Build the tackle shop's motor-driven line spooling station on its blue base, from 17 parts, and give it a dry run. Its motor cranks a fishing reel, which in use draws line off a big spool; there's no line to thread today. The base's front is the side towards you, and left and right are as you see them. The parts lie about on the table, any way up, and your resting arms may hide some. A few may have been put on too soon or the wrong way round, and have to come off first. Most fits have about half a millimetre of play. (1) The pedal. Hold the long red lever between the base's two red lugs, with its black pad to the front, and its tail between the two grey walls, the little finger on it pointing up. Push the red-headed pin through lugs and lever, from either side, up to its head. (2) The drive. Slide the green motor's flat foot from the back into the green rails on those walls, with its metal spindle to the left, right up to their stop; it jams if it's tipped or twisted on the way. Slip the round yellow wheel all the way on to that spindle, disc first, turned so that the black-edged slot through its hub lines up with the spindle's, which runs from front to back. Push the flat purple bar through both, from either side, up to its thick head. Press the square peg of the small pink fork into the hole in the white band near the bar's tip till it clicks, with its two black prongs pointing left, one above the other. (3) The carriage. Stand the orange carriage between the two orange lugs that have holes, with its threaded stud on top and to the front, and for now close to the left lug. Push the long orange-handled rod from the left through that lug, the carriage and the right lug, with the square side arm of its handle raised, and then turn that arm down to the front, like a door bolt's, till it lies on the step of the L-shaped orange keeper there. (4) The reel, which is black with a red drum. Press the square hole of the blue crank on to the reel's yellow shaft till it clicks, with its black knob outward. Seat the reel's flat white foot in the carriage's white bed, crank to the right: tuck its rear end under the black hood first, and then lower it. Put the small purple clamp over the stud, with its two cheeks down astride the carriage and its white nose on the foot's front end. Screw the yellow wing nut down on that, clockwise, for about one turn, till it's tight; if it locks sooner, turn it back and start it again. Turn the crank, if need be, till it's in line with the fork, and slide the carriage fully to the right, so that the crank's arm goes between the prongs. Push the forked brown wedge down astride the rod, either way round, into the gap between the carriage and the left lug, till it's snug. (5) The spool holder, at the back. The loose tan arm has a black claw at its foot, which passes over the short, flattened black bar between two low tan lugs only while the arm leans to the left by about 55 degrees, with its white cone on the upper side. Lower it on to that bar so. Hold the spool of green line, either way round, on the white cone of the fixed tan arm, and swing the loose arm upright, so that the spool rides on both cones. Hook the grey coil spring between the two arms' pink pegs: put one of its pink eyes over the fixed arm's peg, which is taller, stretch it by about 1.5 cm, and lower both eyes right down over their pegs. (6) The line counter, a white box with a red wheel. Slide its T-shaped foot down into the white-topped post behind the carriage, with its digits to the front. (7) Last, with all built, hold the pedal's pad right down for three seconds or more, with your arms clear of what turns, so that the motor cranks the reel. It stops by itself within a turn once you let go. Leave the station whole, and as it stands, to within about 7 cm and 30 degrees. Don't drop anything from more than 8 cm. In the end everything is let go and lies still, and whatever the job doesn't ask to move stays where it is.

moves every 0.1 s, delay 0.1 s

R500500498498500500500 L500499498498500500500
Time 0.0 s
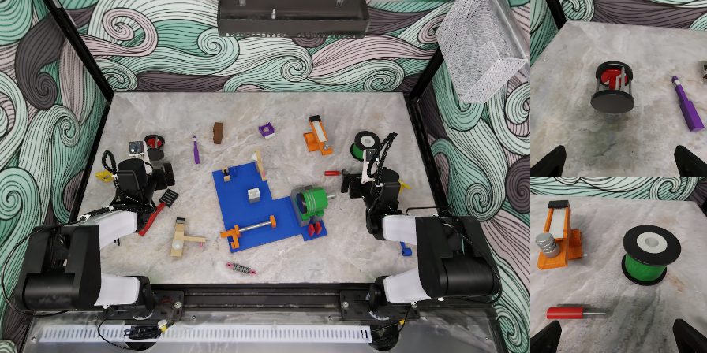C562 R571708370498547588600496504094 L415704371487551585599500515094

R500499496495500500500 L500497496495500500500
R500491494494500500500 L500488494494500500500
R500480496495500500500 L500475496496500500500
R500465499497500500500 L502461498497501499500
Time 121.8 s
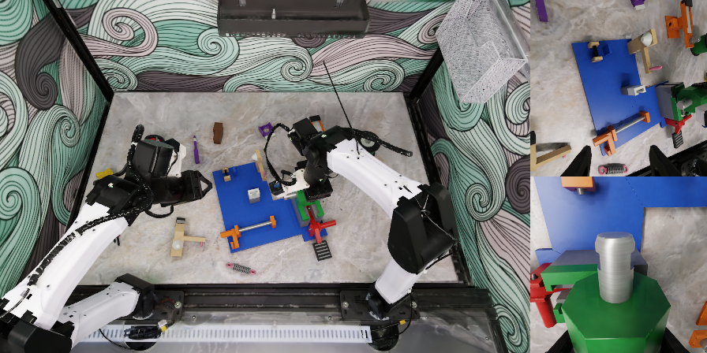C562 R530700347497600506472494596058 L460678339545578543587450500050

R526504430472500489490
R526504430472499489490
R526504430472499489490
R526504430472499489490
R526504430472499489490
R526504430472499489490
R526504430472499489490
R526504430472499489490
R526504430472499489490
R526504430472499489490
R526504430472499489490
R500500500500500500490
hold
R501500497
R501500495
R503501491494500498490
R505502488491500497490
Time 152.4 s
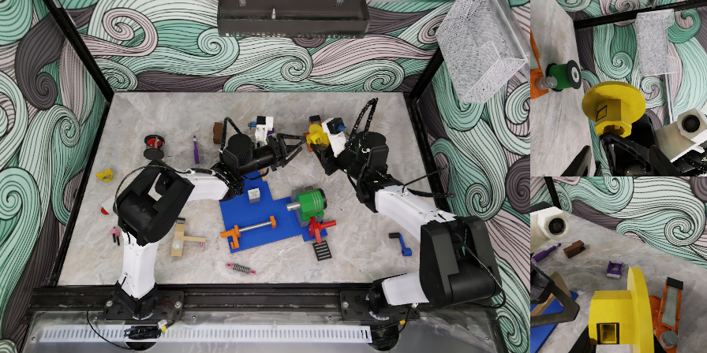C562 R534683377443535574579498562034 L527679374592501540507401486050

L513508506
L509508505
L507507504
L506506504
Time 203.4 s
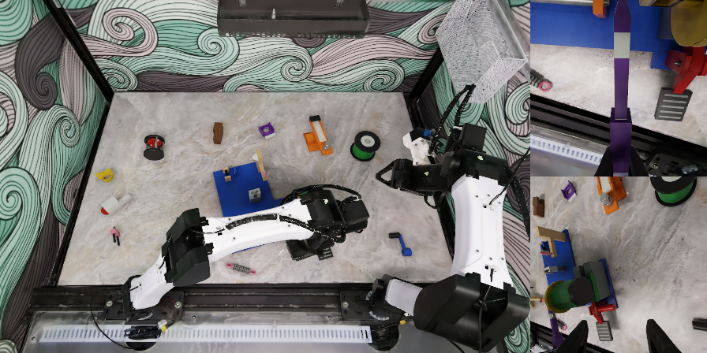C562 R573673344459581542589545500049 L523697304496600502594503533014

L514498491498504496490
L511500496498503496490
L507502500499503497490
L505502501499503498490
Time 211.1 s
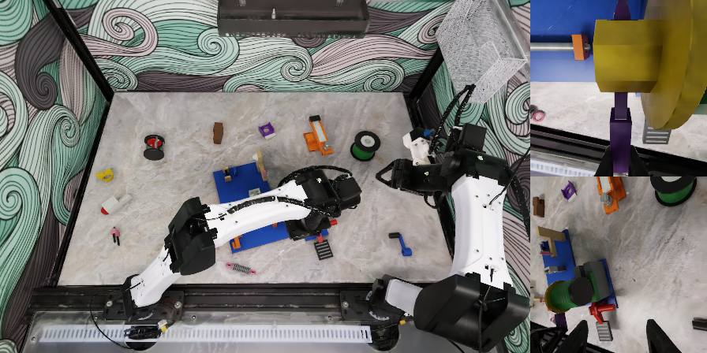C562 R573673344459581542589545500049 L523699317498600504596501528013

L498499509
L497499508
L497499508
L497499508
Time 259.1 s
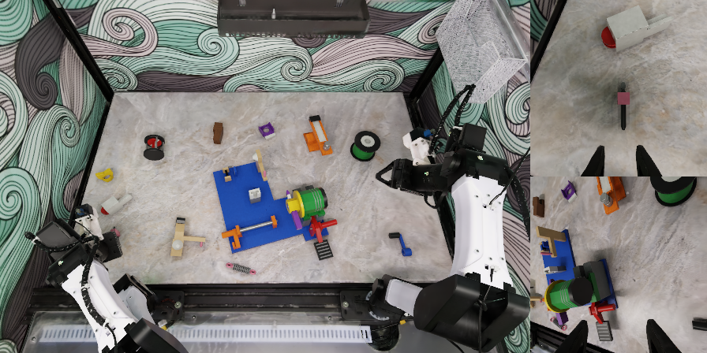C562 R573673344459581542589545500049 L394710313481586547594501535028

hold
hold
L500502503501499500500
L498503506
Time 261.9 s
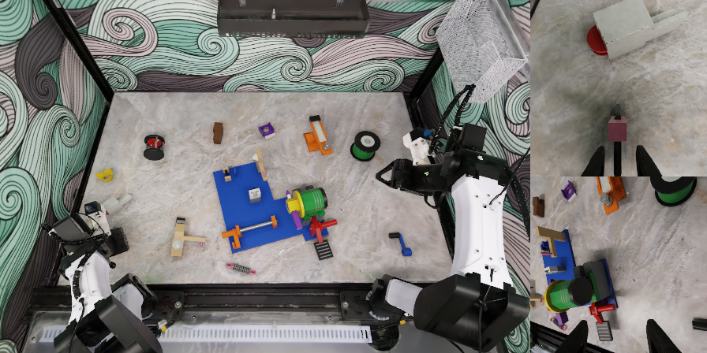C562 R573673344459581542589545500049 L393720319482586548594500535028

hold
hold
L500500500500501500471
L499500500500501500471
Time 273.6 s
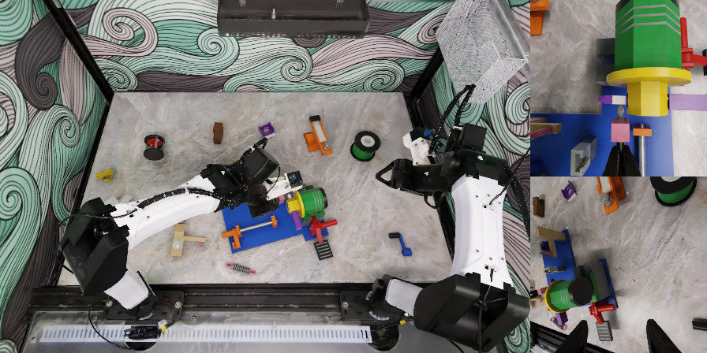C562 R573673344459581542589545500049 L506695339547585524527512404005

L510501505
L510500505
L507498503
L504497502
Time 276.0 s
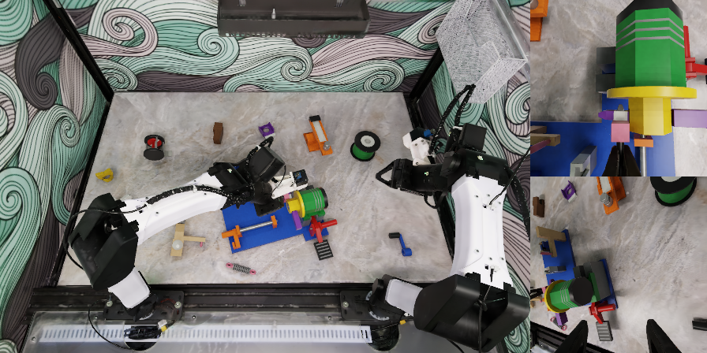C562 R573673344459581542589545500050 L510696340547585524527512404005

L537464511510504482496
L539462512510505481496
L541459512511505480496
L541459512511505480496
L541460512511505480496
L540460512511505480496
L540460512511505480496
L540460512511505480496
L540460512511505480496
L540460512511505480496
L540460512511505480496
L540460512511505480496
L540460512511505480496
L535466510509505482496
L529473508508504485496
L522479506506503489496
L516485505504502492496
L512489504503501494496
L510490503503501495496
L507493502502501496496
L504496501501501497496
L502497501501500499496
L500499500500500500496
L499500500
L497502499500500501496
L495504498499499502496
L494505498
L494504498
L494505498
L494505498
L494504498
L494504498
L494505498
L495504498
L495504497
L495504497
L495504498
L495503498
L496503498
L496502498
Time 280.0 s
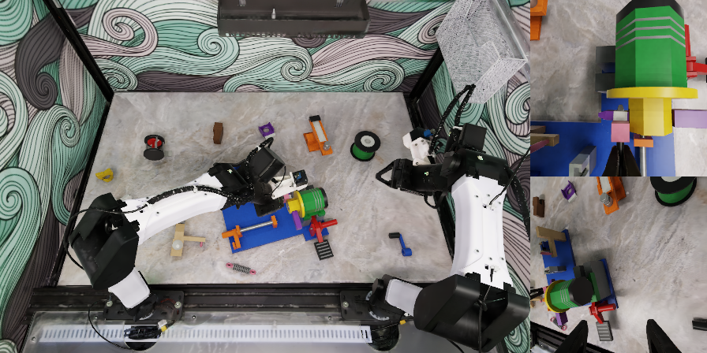C562 R573673344459581542589545500050 L510696340547585524527512404005

L496502498
L496502498
L496502498
L496502498
L497502498
L497502498
L497501498
L497501498
L498501498
L499501499
L499501499
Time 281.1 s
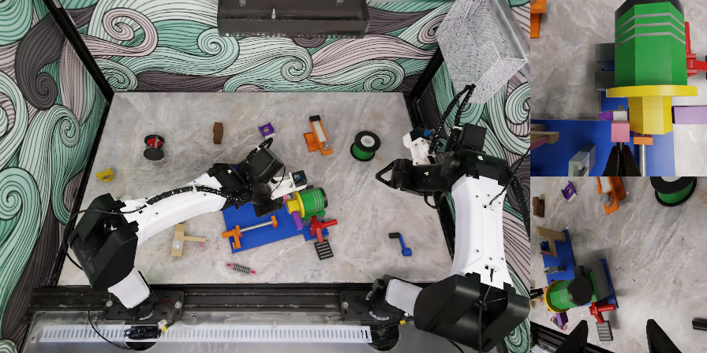C562 R573673344459581542589545500050 L509696340547585524527512404005

hold
L500500499500500500516
L500500499500500500516
L500499500500500500512
L502498501
L503497502
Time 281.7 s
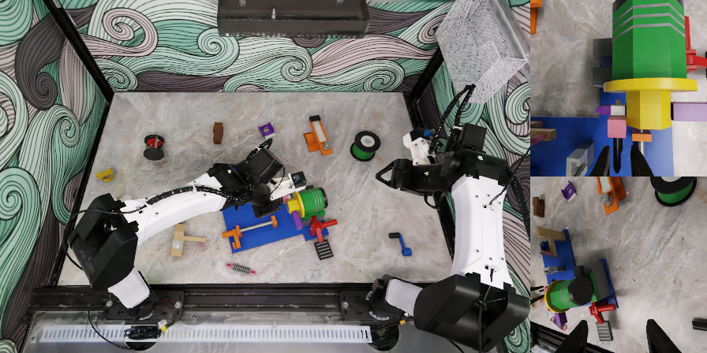C562 R573673344459581542589545500050 L508697339545586523527511404019

L503497502
L497492500500500499500
L491487496499500500500
L483481494498497501500
L478478494497494502500
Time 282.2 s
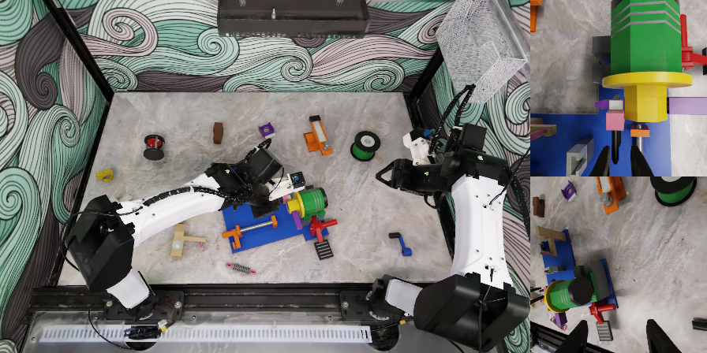C562 R573673344459581542589545500050 L507695338545586522527511404019

L478487499496490503510
L479496504495487503510
L481503507495486504505
L482504508495485503500
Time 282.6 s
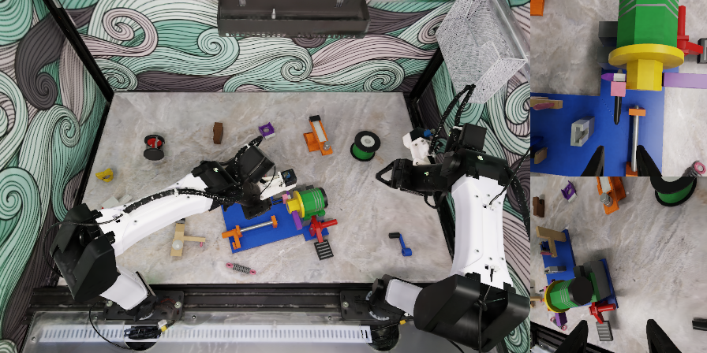C562 R573673344459581542589545500050 L500692336541588523534508406028

L477508508494482505510
L472512508493479506510
L467515506492477507515
L463518504492475508510
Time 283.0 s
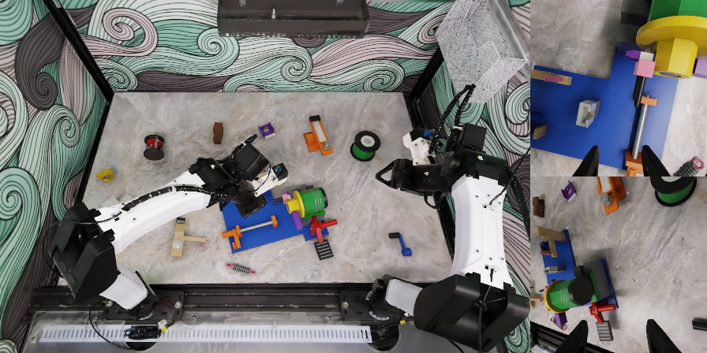C562 R573673344459581542589545500050 L493694338531592524550505414042

L461518502492475509507
L461517501492475510500
L461516500493475510500
L460516499493474510500
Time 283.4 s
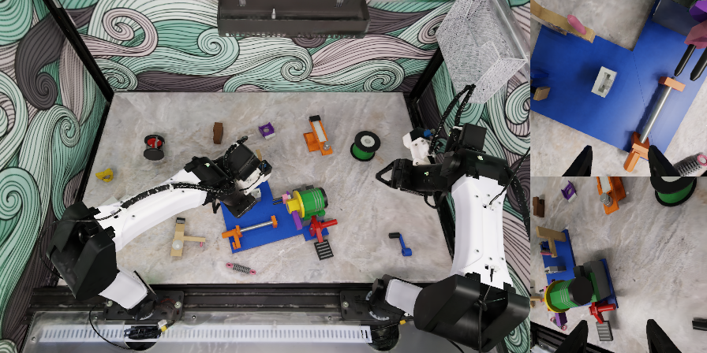C562 R573673344459581542589545500050 L484698339520595523566504425049

L459516497493474511500
L458515496493474511500
L458513495494474511500
L457514492494474512500
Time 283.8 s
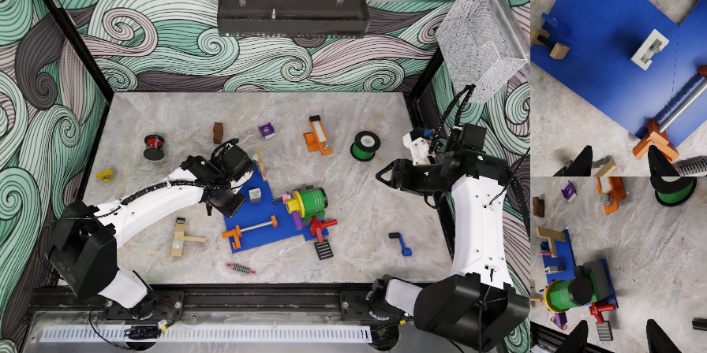C562 R573673344459581542589545500050 L473702338507598520581507442049

L457512491494474513500
L457511490495474513500
L456509489495474513500
L455510487495474514500
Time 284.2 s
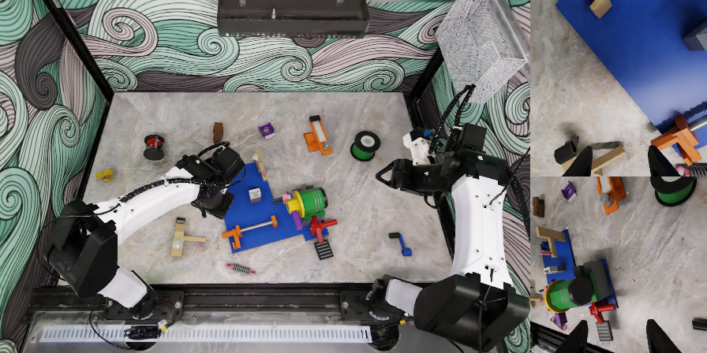C562 R573673344459581542589545500050 L463705337493598516592513463049

L456507486495475514500
L460506486496478514500
L466504487496482512500
L470504487497485511500
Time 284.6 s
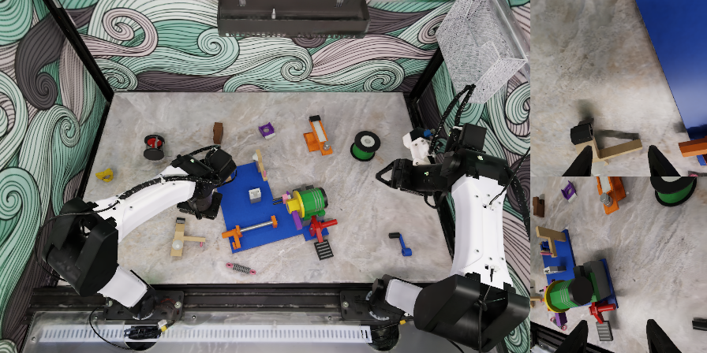C562 R573673344459581542589545500050 L453706334481598511596521483049

L473503488497487510500
L475502488497488510500
L477501489497490509500
L480501490496492508500
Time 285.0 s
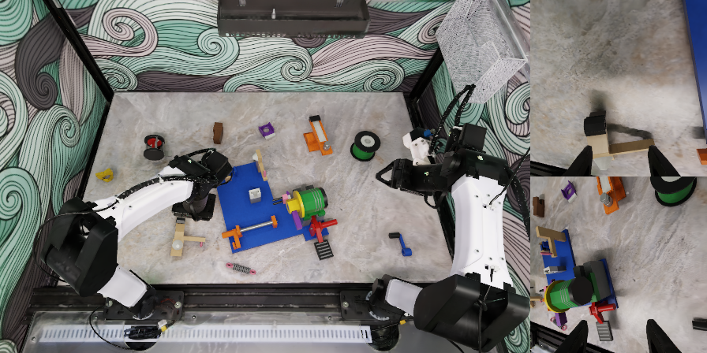C562 R573673344459581542589545500050 L448707333474596508596526495049

L480502490496493508500
L480502490496493508500
L480503489496493508500
L481503490496494508500
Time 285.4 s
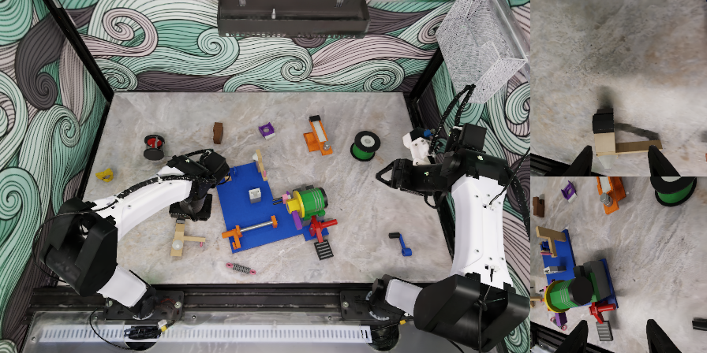C562 R573673344459581542589545500050 L445707332472596507596528500049

L484502491496495507500
L487501492496497506500
L488501492496497506500
L488501492496498506500
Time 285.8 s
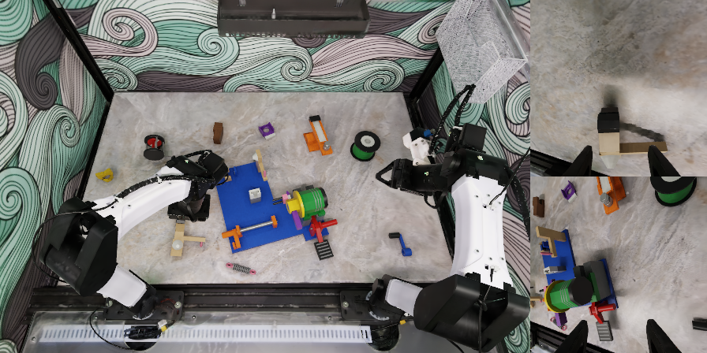C562 R573673344459581542589545500050 L444707331471595506596529502049

L488501492496498506500
L490501493496498505500
L492502495497499504500
L495502497498499502500
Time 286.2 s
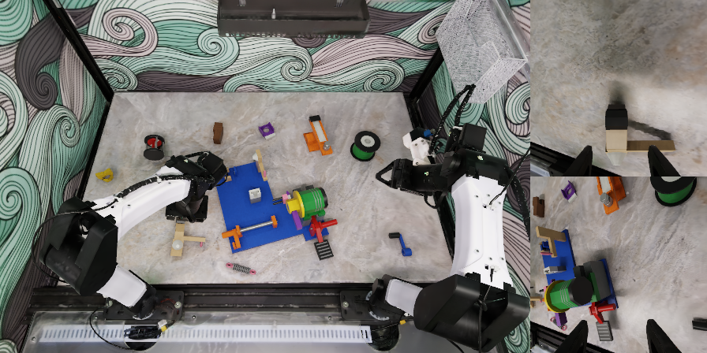C562 R573673344459581542589545500050 L442707330467594504594533503049

L498503498
L500502499
hold
hold
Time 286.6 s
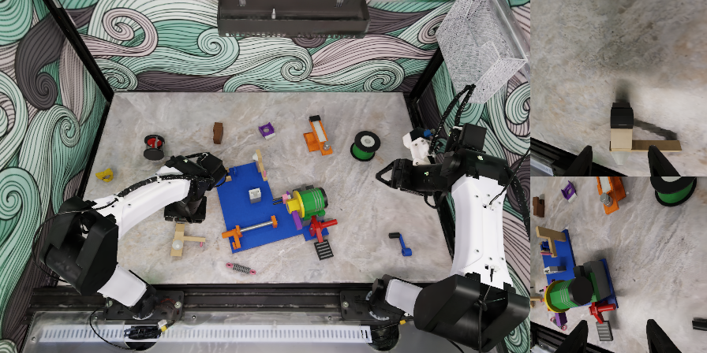C562 R573673344459581542589545500050 L441707329466594502594534503049

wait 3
L501506503501501499500
L501512506502502498500
L499517506502502498500
L498518507502502498500
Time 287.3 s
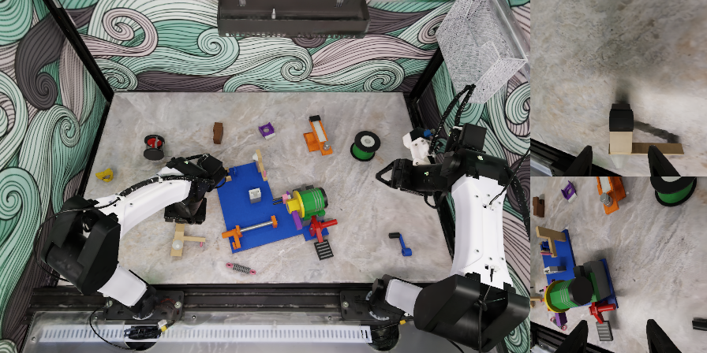C562 R573673344459581542589545500050 L441709329466594502594534503049

L498517507502502498500
L498515507502502499500
L499511507503502499500
L499509507502502499500
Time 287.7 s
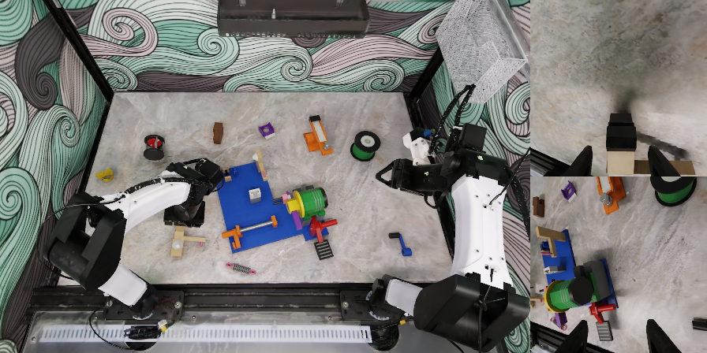C562 R573673344459581542589545500050 L439715329466594501594534503049

L499508506
L498508505
L498507504
L499506504
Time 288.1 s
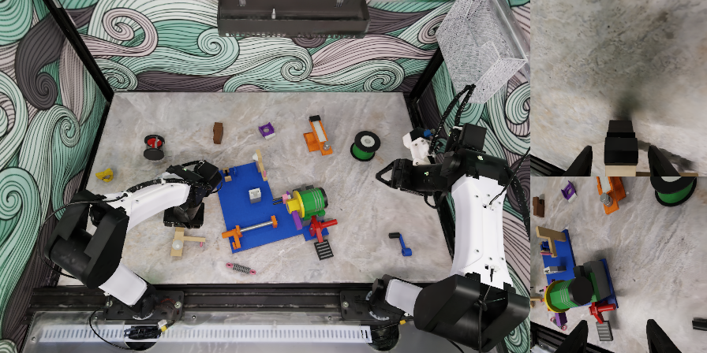C562 R573673344459581542589545500050 L438717329466594501594534503049

L499505505501501500500
L499504504
L499503504
L500502504
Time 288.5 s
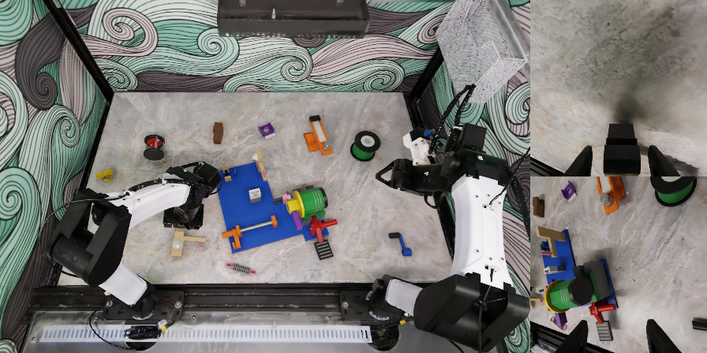C562 R573673344459581542589545500050 L437719329465594501594535503049

L500501504
L501501504
L501501504
L501501504
L500500503
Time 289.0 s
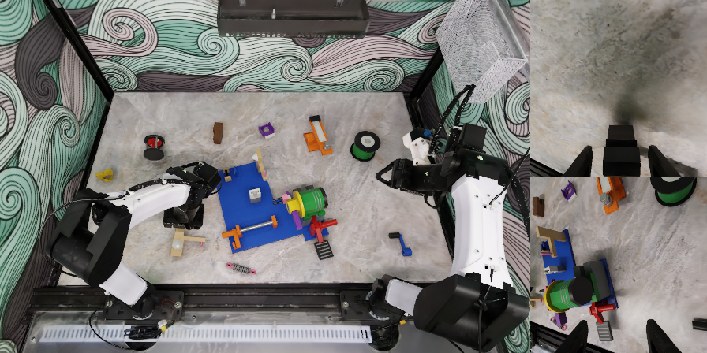C562 R573673344459581542589545500050 L437719329466594501594534503049

L500500502
hold
hold
L500500501500500500460
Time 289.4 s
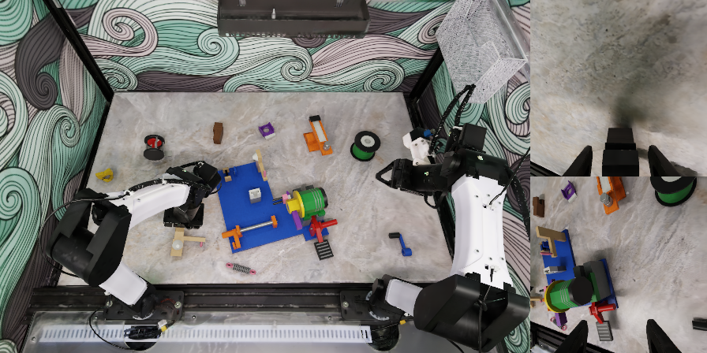C562 R573673344459581542589545500050 L437719330466594502594534503049

L500500500500500500460
L500500500500500500470
L500500500500500500477
L500500500500500500477
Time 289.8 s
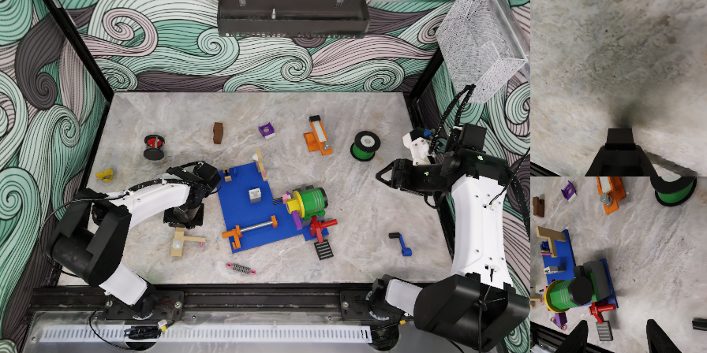C562 R573673344459581542589545500050 L437719330466594502594534502024

L500500500500500500477
L498492497498500501490
L497485493497500501490
L497476498497498501490
L500467506499495500490
L502469523501489499490
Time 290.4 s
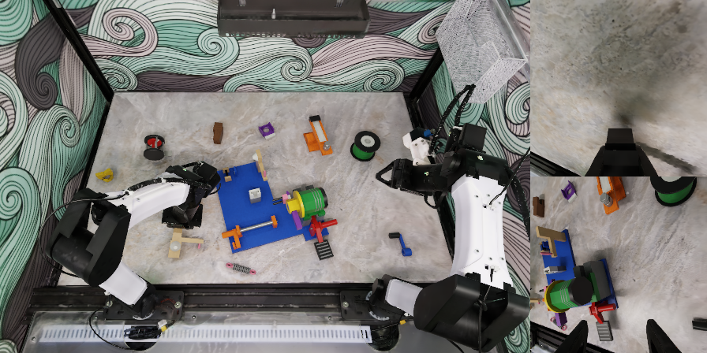C562 R573673344459581542589545500050 L436717329464593499593536502024

L502477533502485499490
L500488529500484500490
L498496527498484500490
L498497527499485500490
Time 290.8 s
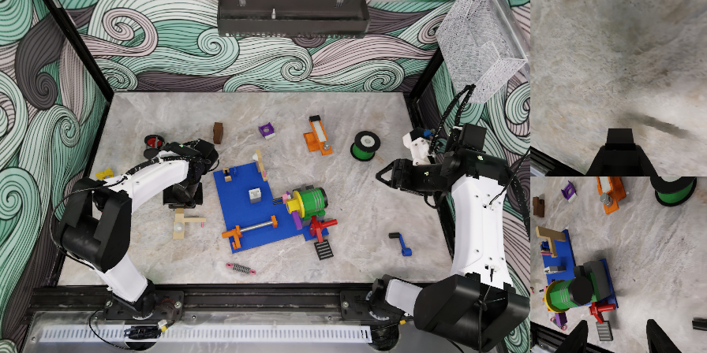C562 R573673344459581542589545500050 L437711340465594498593535515024

L499496521499488499490
L499498518500489499490
L499499515499490499490
L500498511499492499490
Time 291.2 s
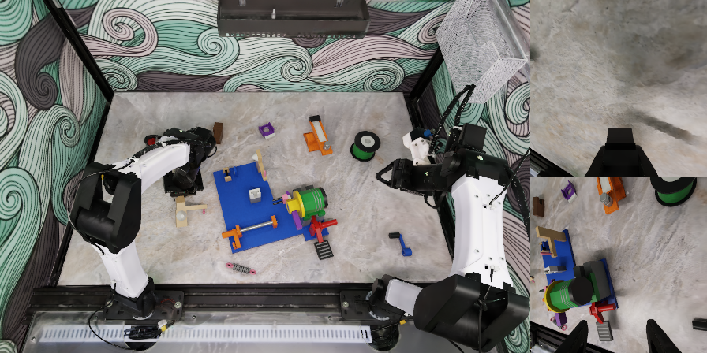C562 R573673344459581542589545500050 L436712349465593494590535525024

L500499512499492499490
L500499509499493498490
L501499508499494498490
L502502505500495498490
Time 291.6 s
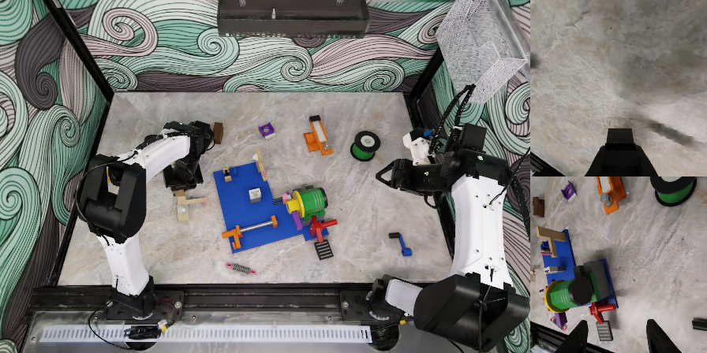C562 R573673344459581542589545500050 L434713354465593492588536531024

L504503503500496498490
L505504504501497498490
L505503504501497497490
L505504503501497498490
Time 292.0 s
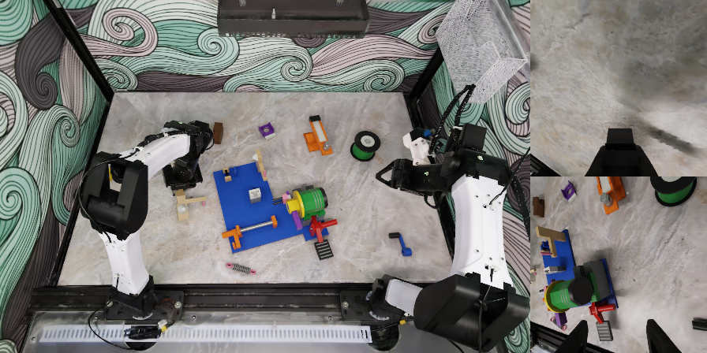C562 R573673344459581542589545500050 L434714354465593491588536532024

L504505501500497498490
L504508499499498498490
L504506498499498498490
L504504498499498498490
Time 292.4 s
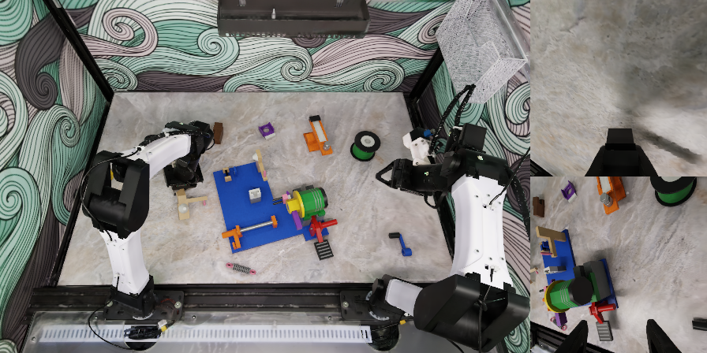C562 R573673344459581542589545500050 L434716355465593492588536533024

L503502497499498498490
L503502497499498498490
L503502497499498498490
L503502497499498498490
L503501497
L503501498
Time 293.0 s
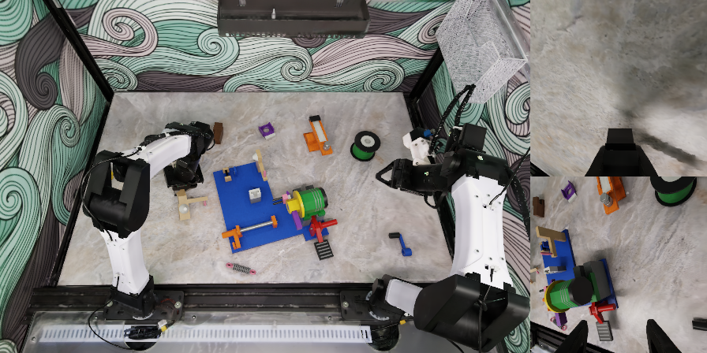C562 R573673344459581542589545500050 L434716355466594492588535533024

L502501498
hold
hold
L500502500
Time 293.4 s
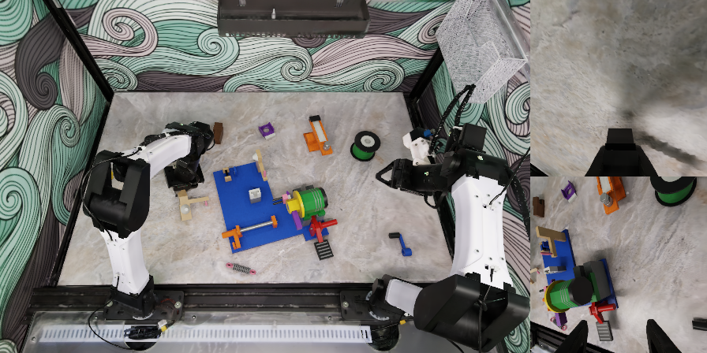C562 R573673344459581542589545500050 L435717354467594491588534534024

L500505500
L500506500
L500506500
L500503501
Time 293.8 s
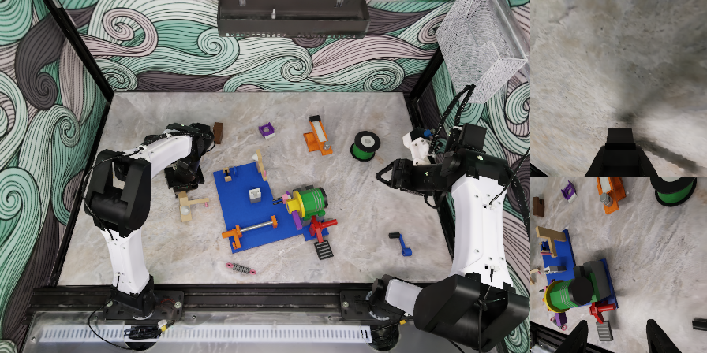C562 R573673344459581542589545500050 L435718354467594490587535534024

L500501502
L501500502
L501500502
L500500502
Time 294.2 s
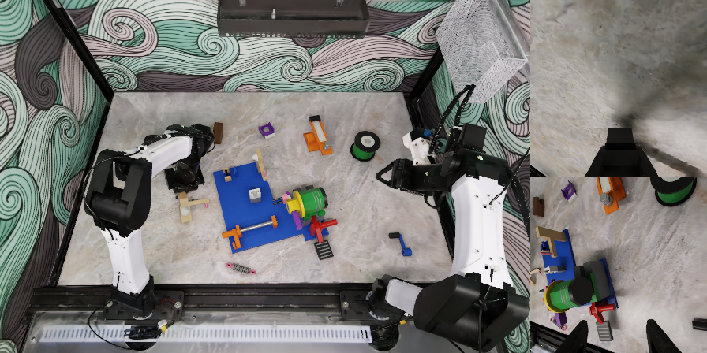C562 R573673344459581542589545500050 L435719354467594490587535534024

L500500502
hold
hold
hold
